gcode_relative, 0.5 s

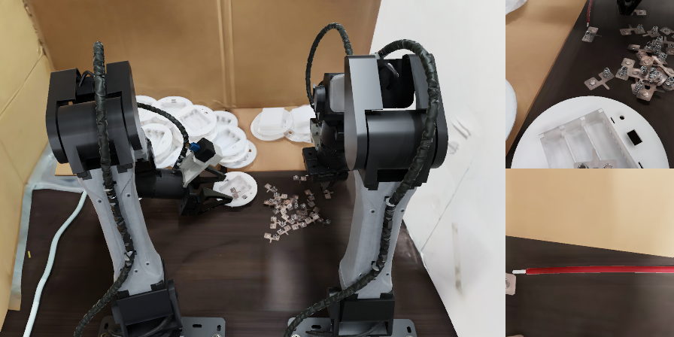R 311 -138 16, 5 1 -100, 17 -99 0, 10. L 295 69 27, 25 -87 -42, -96 -27 -1, 55. Camera -255 -8 719, 66 2 -75, 1 -100 -1

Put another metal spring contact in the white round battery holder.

T1 G91 G1 X1.1 Y42.1 Z34.6 A8.4 B-2.2 C3.0 S5.3
T2 G91 G1 X0.0 Y0.0 Z0.0 A0.0 B0.1 C0.0 S54.6
